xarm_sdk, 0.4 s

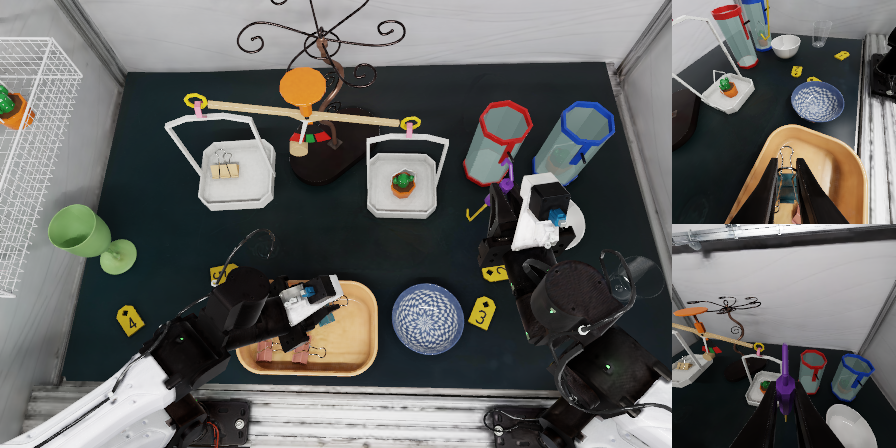R 287 -178 320, 99 15 -9, 15 -99 0, 14. L 182 63 145, 35 -75 -56, -92 -38 -8, 17. Camera 9 0 876, 39 7 -92, 2 -100 -7
right.set_servo_cartesian([287.3, -177.9, 319.6, -178.6, -85.1, 7.2])
right.set_gripper_position(138)
left.set_servo_cartesian([182.2, 63.1, 144.8, -172.2, -55.5, -74.2])
left.set_gripper_position(161)

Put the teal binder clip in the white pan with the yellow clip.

right.set_servo_cartesian([287.3, -177.9, 319.7, -178.2, -85.1, 6.7])
right.set_gripper_position(0)
left.set_servo_cartesian([214.2, 97.8, 176.6, -167.5, -64.2, -56.1])
left.set_gripper_position(96)
